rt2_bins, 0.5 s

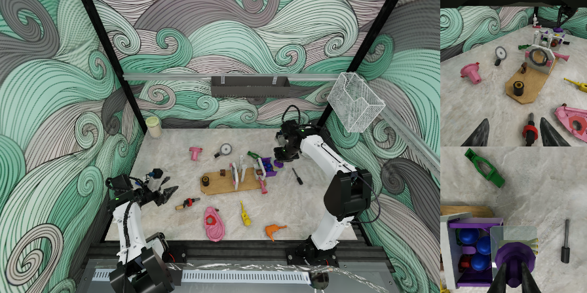R 391 -219 147, 26 7 -96, 17 -99 -3, 17. L 231 273 193, 65 -67 -36, -71 -70 1, 58. Camera -132 66 861, 65 1 -76, 1 -100 0

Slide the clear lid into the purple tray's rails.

0 127 134 129 128 128 128 255 128 128 128 128 128 128 98
